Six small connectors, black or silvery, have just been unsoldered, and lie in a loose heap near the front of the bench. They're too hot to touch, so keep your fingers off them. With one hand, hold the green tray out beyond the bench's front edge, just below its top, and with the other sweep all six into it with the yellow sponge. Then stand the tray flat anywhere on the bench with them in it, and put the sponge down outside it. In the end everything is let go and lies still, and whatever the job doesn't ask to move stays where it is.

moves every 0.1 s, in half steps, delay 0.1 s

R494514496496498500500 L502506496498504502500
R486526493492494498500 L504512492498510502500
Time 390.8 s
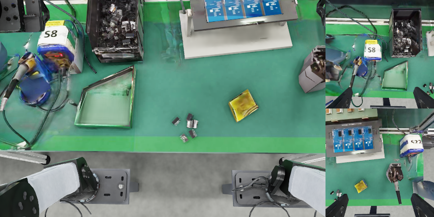C574 R571603317501588547600500497094 L432602324498589546600502501095

R475550486486488497500 L509524485496518506494
R465564482484484495500 L513530479496526508494
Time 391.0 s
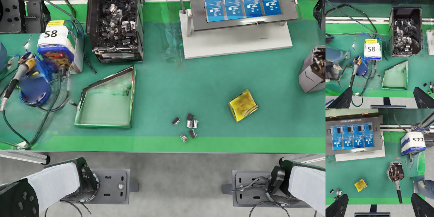C574 R570606317500590544600500499094 L432604323498590544600503498092

R467560482486486495500 L517524479498530508500
R465558484488484493500 L517520481500532508495
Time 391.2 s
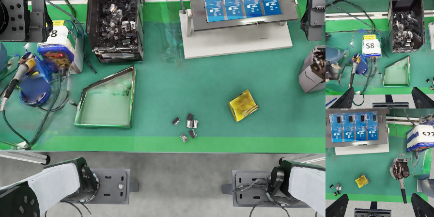C574 R566613315498593537600501504094 L433607321499591541600505493089

R467558486489484491500 L519522483500534506495
R463566484486484493500 L521528481500538506500
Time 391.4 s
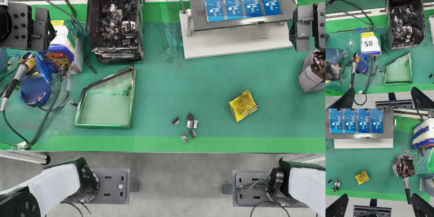C574 R563618313498594533600499509094 L433609319500592540599506486085

R477542489492490494500 L519518487500530504500
R479542491492490496500 L521516487502530504495
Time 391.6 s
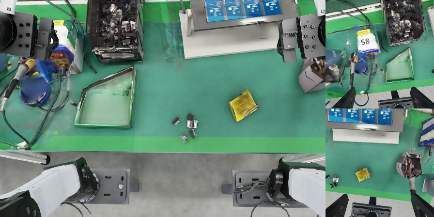C574 R560624312498596527599499514094 L435612317501592538597507478085

R475548488492490494500 L521518485502532504495
R465566482486486495500 L525528480498536506500
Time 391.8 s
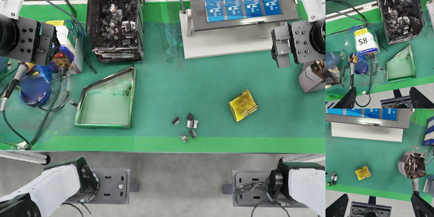C574 R559627311498597525599498517094 L435614317502593537596509473080

R475548486490490495500 L521518485500528504500
R477544491490492495494 L521518487500530504495
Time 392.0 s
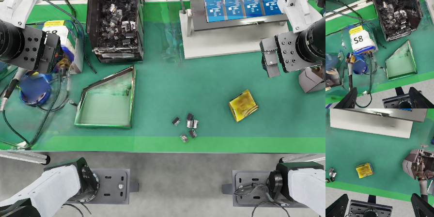C574 R556633309498598520598498522094 L437617315503594535593509466080

R475552490488490495494 L521522485500532504495
R465574484482486495500 L525528480498536504500
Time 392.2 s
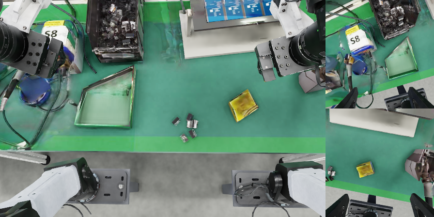C574 R554635309498598518597497525089 L437619314504594534591510460076

R475556486484492495500 L521518485500528502500
R477556489486492495500 L521518485500530502495
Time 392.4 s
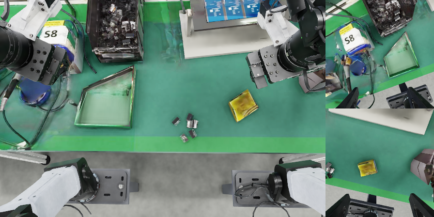C574 R551642307499599511595498530089 L439621312505595532588511453076

R475558490486490495500 L523522483498532504495
R469572482480488495500 L525530478496536504500
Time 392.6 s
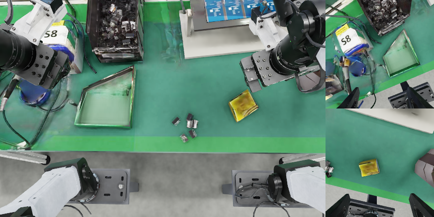C574 R549645306500600509595497532089 L439623311506595530585511448071

R467582482476486495500 L528538472494540506495
R469582484476484495500 L526540470496544506495
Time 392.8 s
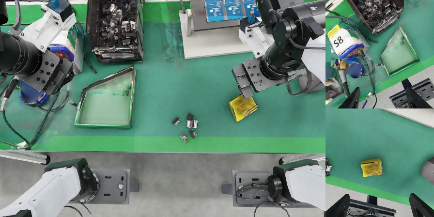C574 R547652305501600502593498537089 L441626309507596527580511441069

R479564487482488495500 L522532475498538506500
R485548489486490497500 L522534475496540508495
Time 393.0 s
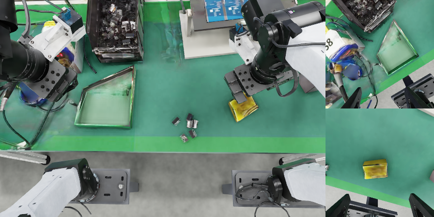C574 R545658304503600496591499541089 L443630306508597524573511433067

R488536493490492497500 L524540473496544508495
R491524491492494498500 L524550465491550509492
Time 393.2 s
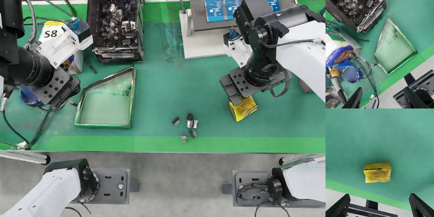C574 R544660305503600495591499542089 L445633304509597522566511426062

R495516490494494498500 L522554463491552511495
R499506490496496500500 L522552463491552513493
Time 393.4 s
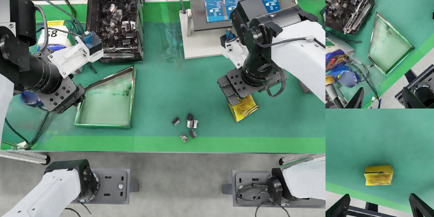C574 R543662305503600494590499543089 L447638301509598517556509418058

R501504490 L522552463491552513495
R501502488494498500500 L518552467491552513494
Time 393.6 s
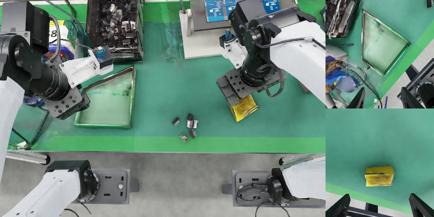C574 R543662305503600495590499543089 L449643298508599513544508411053

R503502486494498498500 L516552469491552513500
R503502486494498498500 L507534480495536510500
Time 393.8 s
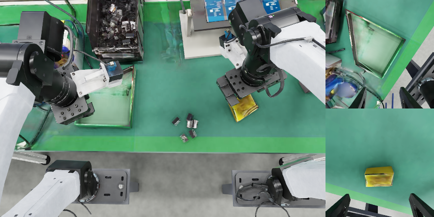C574 R543662305503600495590499543089 L451647295507599509532506406050

R503502488494498498500 L507530482495536510500
R501500488 L505528486496534508500
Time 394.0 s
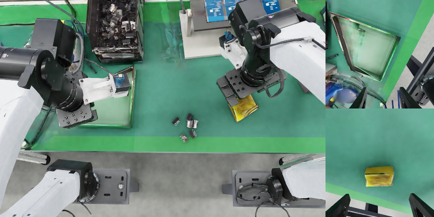C574 R543662304503600494590499543089 L451650294505600508525506403050

R500500492 L507532482494534508500
R500500494 L503530482492530507500
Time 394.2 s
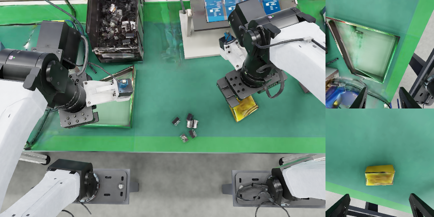C574 R543662304504600493590500544089 L452652293504600507516506401050

L503528484492526507500
L503524486492522507500
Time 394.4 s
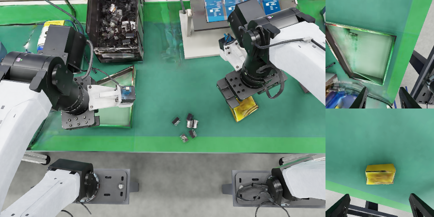C574 R543662303504600492590500544089 L452654293503600506510505401050

L503522486492520505500
L503518486492518505500
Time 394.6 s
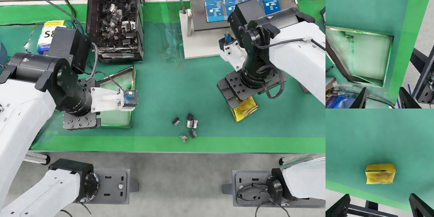C574 R543662303504600492590500544089 L453656292502600504505504400050

L501518486492518505500
L501520484492518505500
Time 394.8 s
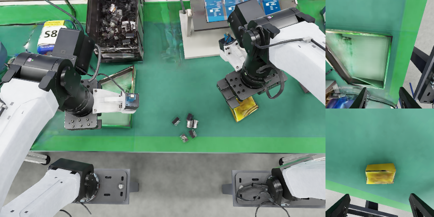C574 R543662303504600492590500544089 L453657292501600504501504400050

L499516484492514503500
L499510486494510502500
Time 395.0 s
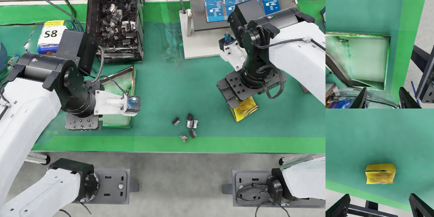C574 R543662303504600492590500544089 L453658291500600503497503400050

L499504488494506502500
L499504488494504502500
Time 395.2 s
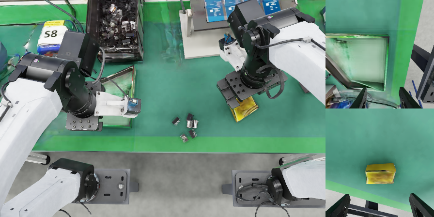C574 R543662303504600492590500544089 L453658292500600503496503400050

L499504486494504502500
L499504486494504502500
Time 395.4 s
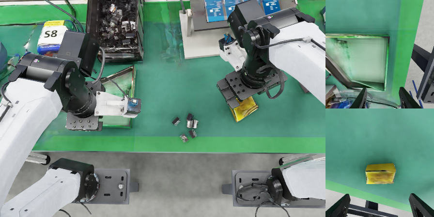C574 R543662303504600492590500544089 L453659291500600503496503400050

L499504486494504502500
L499502488
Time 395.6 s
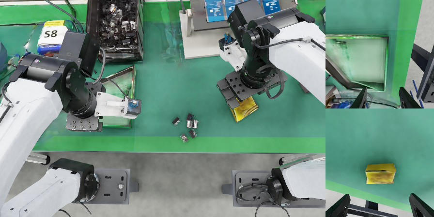C574 R543662303504600492590500544089 L453659291500600502495502400050

L499500490
L499500492
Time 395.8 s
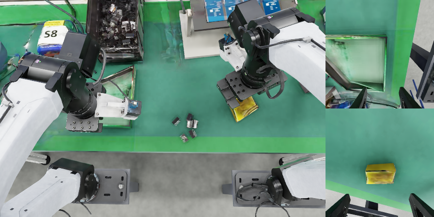C574 R543662303504600492590500544089 L453659290500600501494501400050

L498500496
hold
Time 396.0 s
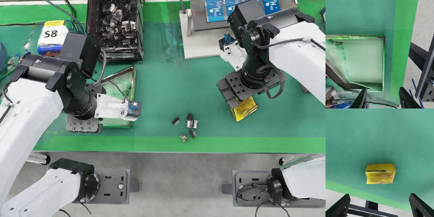C574 R543662303504600492590500544089 L453659290500600500494500400050

hold
hold
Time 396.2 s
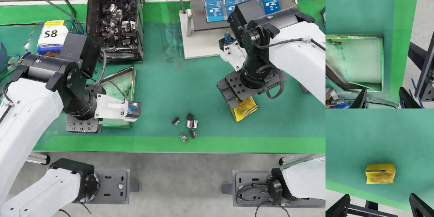C574 R543662303504600492590500544089 L453659290500600500494500400050

hold
R500512502 L502514500502498500491
R502524502 L502528500502498500491
R502540500500500502491 L504546500502498500483
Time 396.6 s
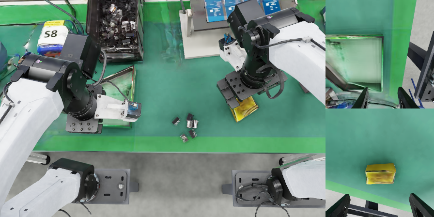C574 R543663303504600492590500544089 L453661288499600499493499400042

R502548500502500502491 L505550508504498498487
R502546504504500502495 L507548516506496498493
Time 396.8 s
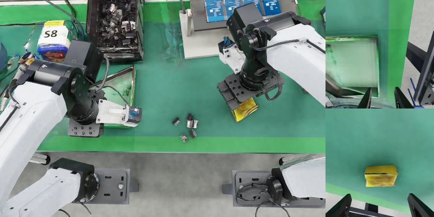C574 R544668302505599490590500544080 L453666287498600496493496400030

R501530510 L507532520510496497500
R501524512506502502500 L507524522510496497500
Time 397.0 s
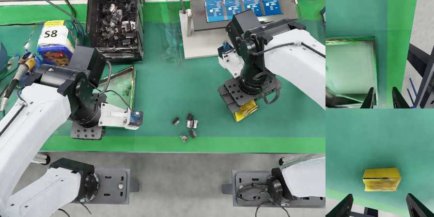C574 R544670302505599490590500544080 L453669287498600496493496400030

R501522512 L507522520510496497500
R502524506 L507522518508496497500
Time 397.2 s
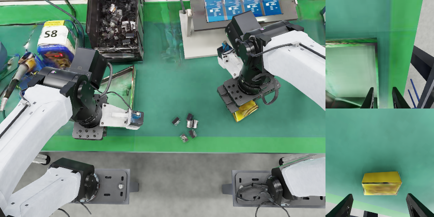C574 R543671303504600492590500544080 L453670288499600498493498400030

R502524504 L505522514506496498500
R502520504 L505518516506496498500
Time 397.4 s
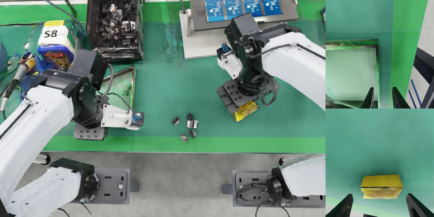C574 R543673302504600491590500544080 L453672287499600498493497400030

R502518506 L505518514506498498500
R504518504 L505518514506498498500
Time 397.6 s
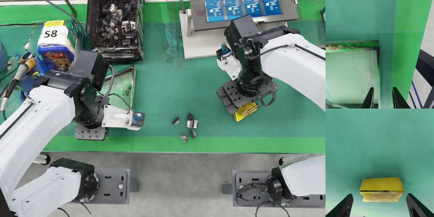C574 R543674303504600492590500544080 L453673288499600498494498400030

R504518504 L505516512506498498500
R504514502502500500491 L505510512506498498488
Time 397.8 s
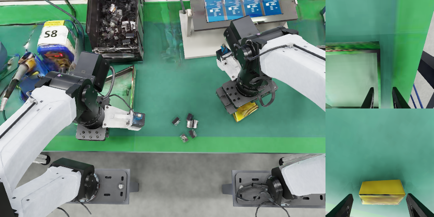C574 R543675303504600492590500544080 L453675288499600498493497400030

R502508504502500500491 L505504512506496498488
R502504502502500500495 L503502512506496498493
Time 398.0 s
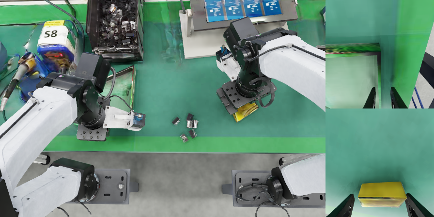C574 R543676303504600492590500544072 L453675288499600498493498400018

R504504502 L503502510506496498500
R504504502 L503502508504498498500
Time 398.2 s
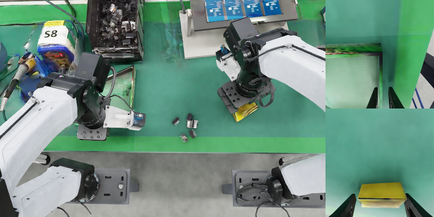C574 R543676303504600492590500544072 L453675288499600499493499400018

R504504500 L501500508
R504504500500502500465 L501500508504498498482
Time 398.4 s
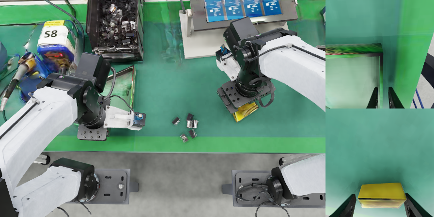C574 R543676303504600493590500544072 L453675288499600499494499400018

R502502498500500500465 L502500506504498498482
R502500500500500500481 L502500504502498498494
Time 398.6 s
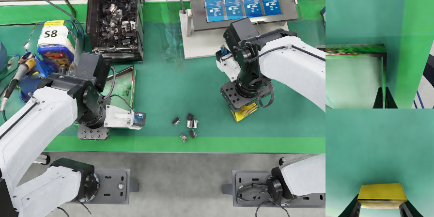C574 R543676303504600493590500544042 L453675289499600500494500400003

R502500500500500500495
R502500500500502500495
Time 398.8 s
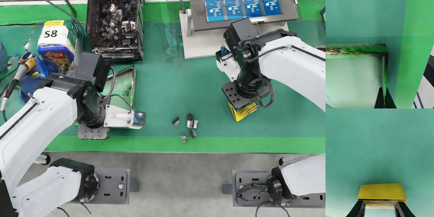C574 R543676303504600493590500544042 L453675289499600500495500400003

R502500500500502500495
R500500500500500500505
hold
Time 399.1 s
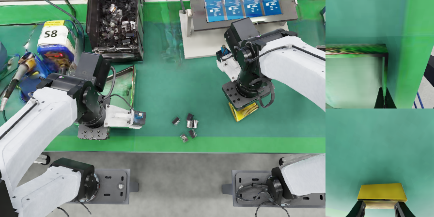C574 R543676303504600493590500544042 L453675289499600501495501400003

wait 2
R498492500 L506490494
R496486500500502500500 L509478491
R494474502500506500500 L519454479500504500497
R490464501500512500500 L528432468498508500497
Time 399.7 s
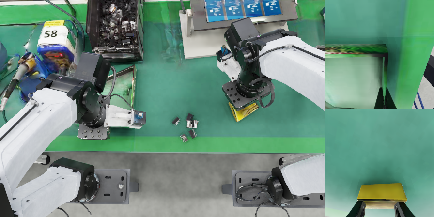C574 R544676303504600492590500544042 L454674288500600501493501400003

R492464503502512500500 L524438475
R490466505504514500500 L532446468500504500497
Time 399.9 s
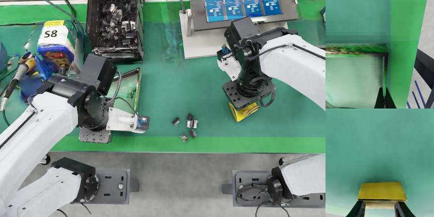C574 R543674303504600491591500541042 L457669287500600503488503401003

R488470501504518500500 L541458450496506502497
R486472503504518502500 L545460449496510502497
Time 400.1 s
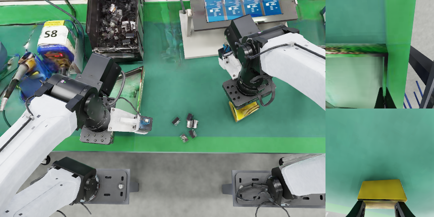C574 R543674302504600491592499539042 L461667283500600502484502401003

R486474505504518502500 L549464451500506502497
R486476507506520502500 L555470453502504500497
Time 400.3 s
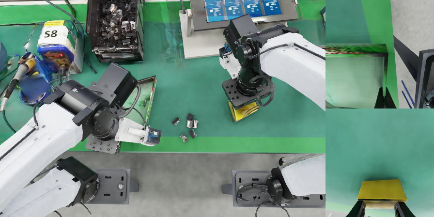C574 R543673302504599491594499535042 L464665279500600501479501402003

R486478507506520502500 L564476446502508500497
R486478505506516502500 L544478465
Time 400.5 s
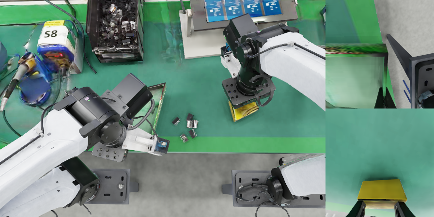C574 R543673302504600491595499531042 L470665274499600501472500404003

R482478507506516504500 L546478467504498498497
R475478508506518504500 L552480463504500500497
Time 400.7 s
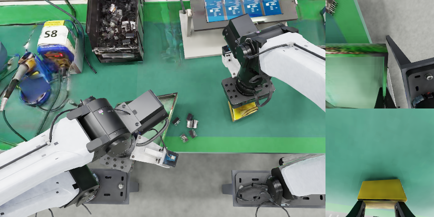C574 R542673302504600491596498528042 L473665271500600501470501404003

R469478508506520504500 L565480452504508500497
R473480508506516504500 L552482471
